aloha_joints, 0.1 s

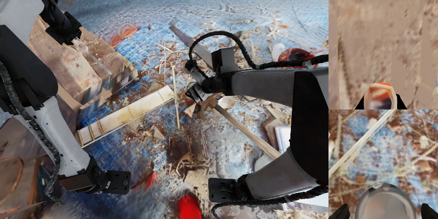R joints 12 106 52 -7 -20 -32, 374 -88 21, 37 43 -83, 76 -65 0, 81. L joints 16 130 122 -59 -7 -36, 504 402 139, 33 23 -91, 78 -61 13, 30. Camera 51 -4 567, 37 6 -93, 7 -100 -4
[0.287, 2.266, 2.127, -1.036, -0.123, -0.620, 0.32, 0.216, 1.846, 0.904, -0.129, -0.342, -0.551, 0.87]

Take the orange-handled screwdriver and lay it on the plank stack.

[0.286, 2.272, 2.138, -1.046, -0.122, -0.621, 0.56, 0.216, 1.846, 0.904, -0.129, -0.341, -0.551, 0.43]
